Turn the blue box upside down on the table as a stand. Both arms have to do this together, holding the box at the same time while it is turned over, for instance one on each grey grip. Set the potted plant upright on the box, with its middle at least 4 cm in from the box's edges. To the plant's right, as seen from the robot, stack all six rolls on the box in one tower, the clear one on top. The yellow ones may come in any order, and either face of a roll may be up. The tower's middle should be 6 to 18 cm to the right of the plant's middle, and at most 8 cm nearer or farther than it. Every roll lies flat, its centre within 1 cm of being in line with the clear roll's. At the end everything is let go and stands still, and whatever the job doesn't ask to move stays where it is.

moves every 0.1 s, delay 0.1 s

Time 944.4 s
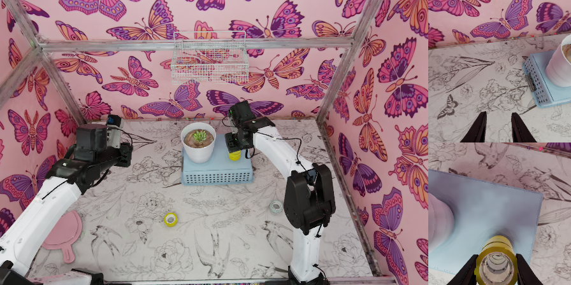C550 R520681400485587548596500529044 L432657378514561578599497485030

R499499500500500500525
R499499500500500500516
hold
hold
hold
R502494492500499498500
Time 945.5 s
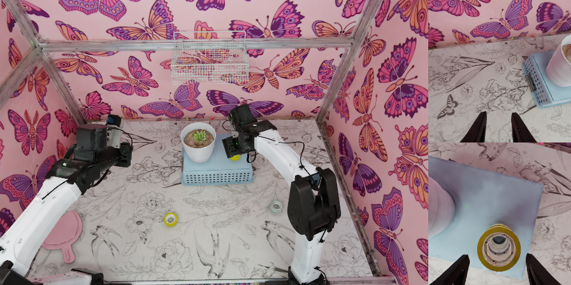C550 R520679392486587548594497533068 L432657378514561578599497485030

R484491454502488497500
R481500453500487497500
R486500468501490498500
R483501473502491499500
R478503475502491500500
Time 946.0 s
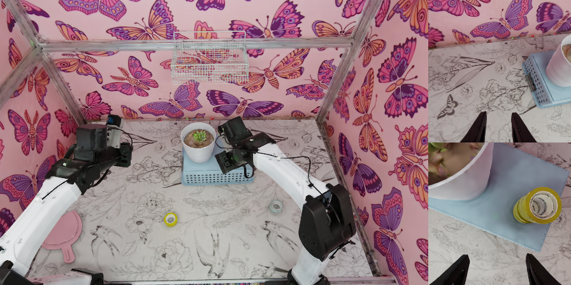C550 R514678378483587545589495545068 L432657378514561578599497485030

R471506469502489501500
R477502475502491501500
R478503479502492502500
R475504480502492503500
R468509476502491503500
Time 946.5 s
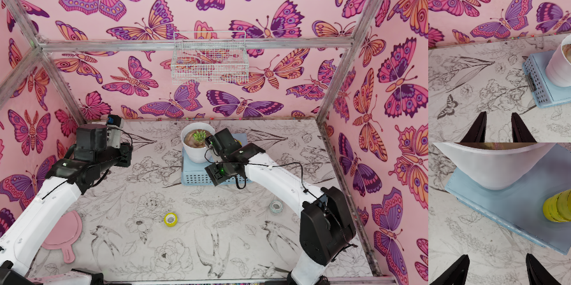C550 R503683369478588542583494555068 L432657378514561578599497485030

R476506480501493502500
R476507482501494503500
R474511483501494503500
R468519479500492502500
R475517482499493501500
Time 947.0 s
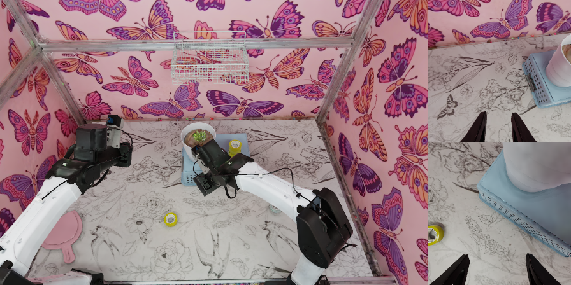C550 R492686362471586541577496564068 L432657378514561578599497485030

R475519484499493501500
R474520483499493501500
R467523479499492501500
R474520481498493501500
R476521481498493501500
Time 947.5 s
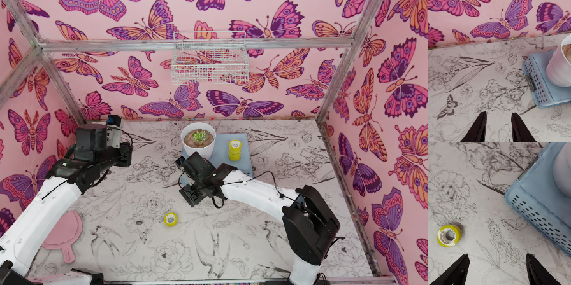C550 R480693355467587537570496572068 L432657378514561578599497485030

R475520481499493502500
R469523477498491502500
R476520479498492501500
R477521480498492501500
R477518481499492502500
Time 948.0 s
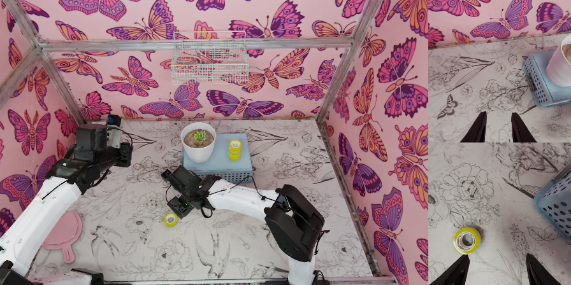C550 R471700350463587534564497577068 L432657378514561578599497485030

R475519479498491502500
R479518479498491501500
R484515482498492501500
R486511486499492502500
R488510487499492501500
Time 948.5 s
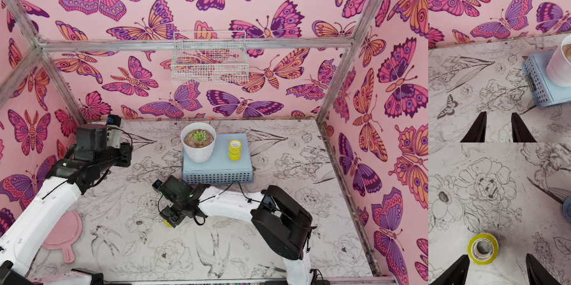C550 R463705345460586531558498581068 L432657378514561578599497485030

R490511487499492501500
R492511487499493500500
R493511488499492500500
R495512488499492500500
R496513488499492500500
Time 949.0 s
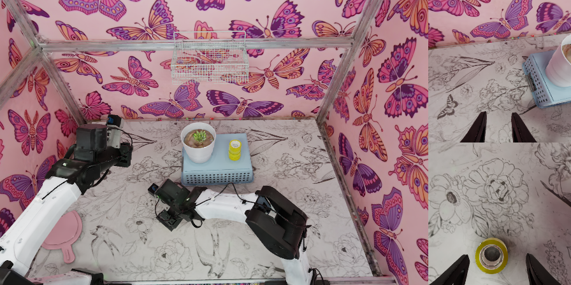C550 R460708343458586529554499584068 L432657378514561578599497485030

R497513488499492500500
R499511489498493499500
R500510489498494499500
R501508490498495499500
R501507491499496499500
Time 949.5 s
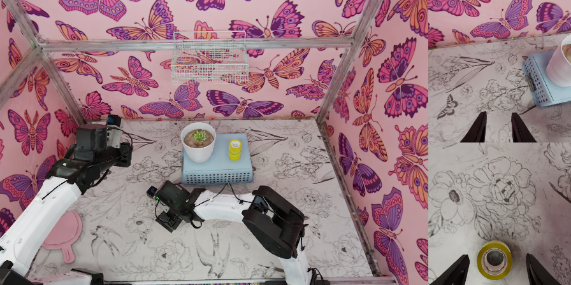C550 R459710343456586527551499586068 L432657378514561578599497485030

R501507491499496499500
R501507491498496499500
R501506492498497499500
R501504494
R501503496
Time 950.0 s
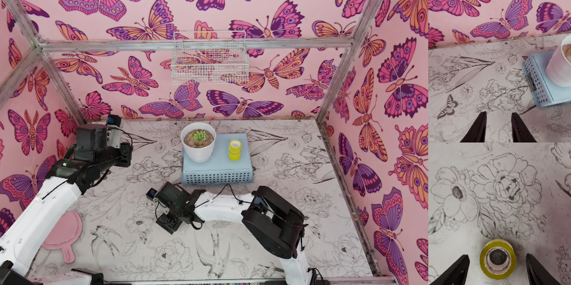C550 R459711341456586525549499587068 L432657378514561578599497485030

R501501498
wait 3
R500506501
R500513501
R500517501
R501519501
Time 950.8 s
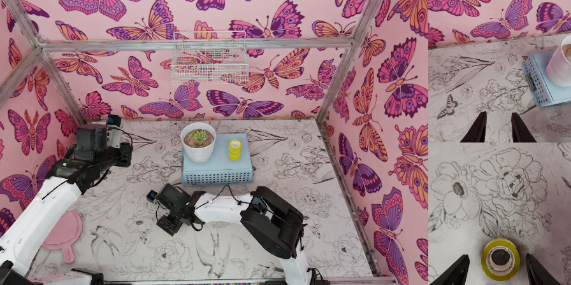C550 R460714340456587524548500588068 L432657378514561578599497485030

R500511501501500500492
R498503502501500501492
R498499502501500502489
R498499502501500501493
hold
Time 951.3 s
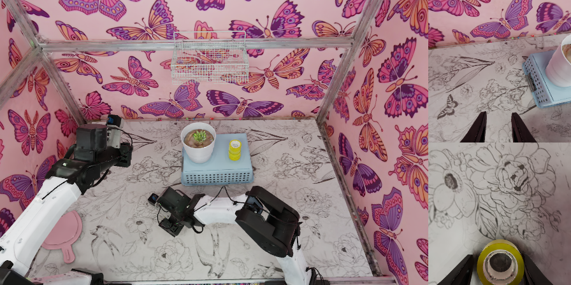C550 R460717340456587524548500588054 L432657378514561578599497485030

hold
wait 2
R500500501500500500492
R500500501500500500492
R500500501500501500484
R500500501500501500487
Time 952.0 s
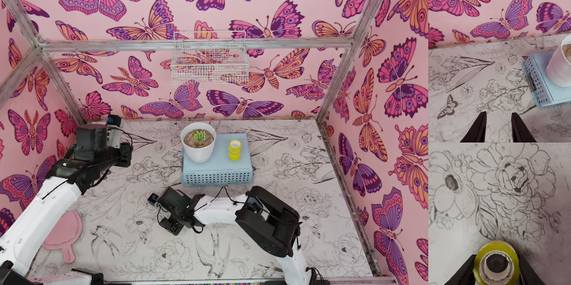C550 R460717340456587524548500588047 L432657378514561578599497485030

R500500501500501500488
R500500501500501500492
R500500501500501500492
R502491502500503500492
R504483504500505500490
